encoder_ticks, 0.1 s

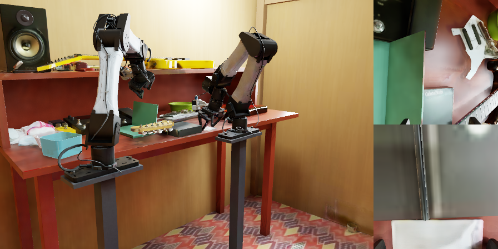R joints -11 60 20 -31 -7 -21, 194 -324 15, 33 7 -94, 19 -98 0, 94. L joints -48 112 95 -29 -1 -61, 362 -92 178, 47 -50 -72, 6 -80 60, 55. Camera -748 692 312, 71 -67 -21, -68 -73 0
1928,2735,2277,1693,1964,1813,94,1499,3327,3126,1720,2042,1350,55

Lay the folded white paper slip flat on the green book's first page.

1925,2742,2266,1703,1967,1809,89,1499,3327,3126,1721,2042,1350,55
